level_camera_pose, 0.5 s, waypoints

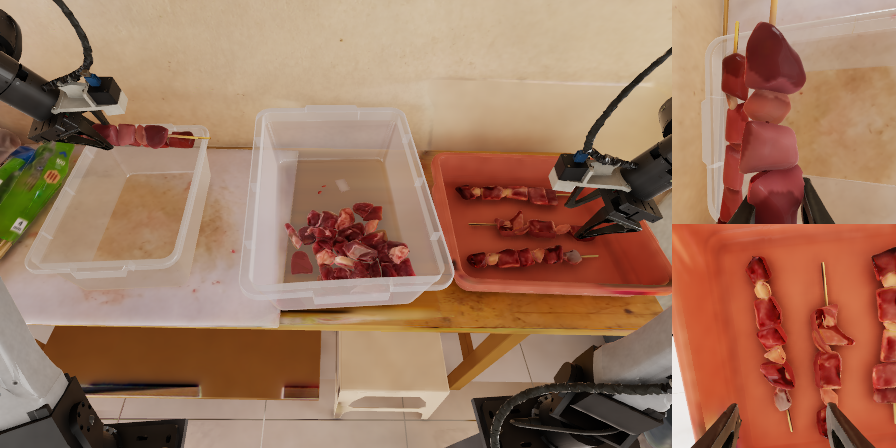R 396 441 357, -34 94 6, 13 -2 99, 60. L -381 393 481, 40 88 25, 5 25 -97, 26. Camera 570, 1 79 61, 100 -2 0
R599610339466594506513498599060 L405598370540588525505525403026

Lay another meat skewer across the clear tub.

R598613338466594503510501599060 L406599369543587523505523403000
